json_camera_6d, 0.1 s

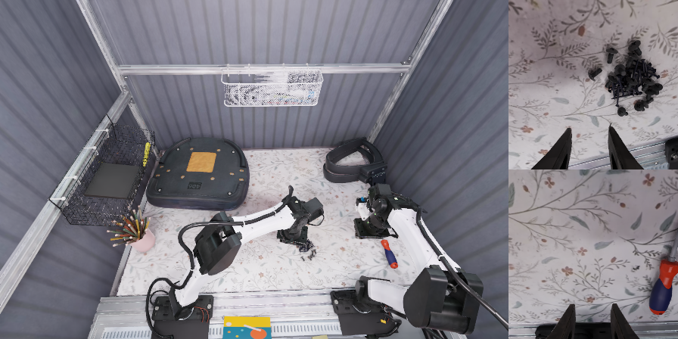R 397 244 812, 2 57 82, 100 -3 -1, 33. L 139 272 827, 10 63 77, 97 12 -23, 33. Camera 881, -1 -64 -77
{"right": {"position": [0.397, 0.244, 0.812], "rotation": [-0.019, -0.818, 0.575, 1.000, -0.029, -0.009], "gripper": 0.033}, "left": {"position": [0.139, 0.272, 0.827], "rotation": [0.240, -0.767, 0.595, 0.966, 0.124, -0.229], "gripper": 0.033}}

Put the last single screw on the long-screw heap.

{"right": {"position": [0.394, 0.241, 0.810], "rotation": [-0.034, -0.814, 0.579, 0.999, -0.031, 0.015], "gripper": 0.033}, "left": {"position": [0.100, 0.262, 0.817], "rotation": [0.129, -0.795, 0.593, 0.990, 0.064, -0.129], "gripper": 0.033}}
